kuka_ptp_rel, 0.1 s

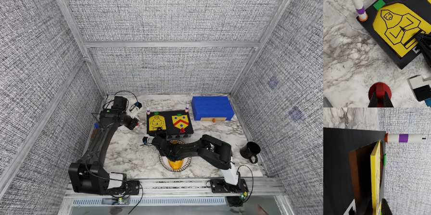R joints 66 120 63 29 52 -65, 319 90 108, 95 17 -26, 26 2 97, 12. L joints -6 78 74 -61 14 28, 302 231 218, 40 -28 -87, -60 -80 -1, 8. Camera -133 81 889, 63 -1 -77, -1 -100 0

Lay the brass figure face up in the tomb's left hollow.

R: PTP_REL {A1 0.41, A2 -0.93, A3 -0.06, A4 -2.21, A5 0.08, A6 1.18}
R: GRIP(10.7)
L: GRIP(0.0)
